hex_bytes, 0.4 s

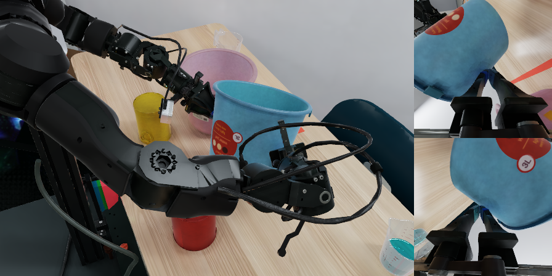R 146 535 493, 1 55 84, -28 -80 53, 0. L 32 571 648, 76 37 -54, -19 91 36, 0. Camera 746, 0 70 71, 100 0 0

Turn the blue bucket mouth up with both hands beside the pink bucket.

73B552A3FA165AB579FFF77DAA6A3E6BE534A59FFF
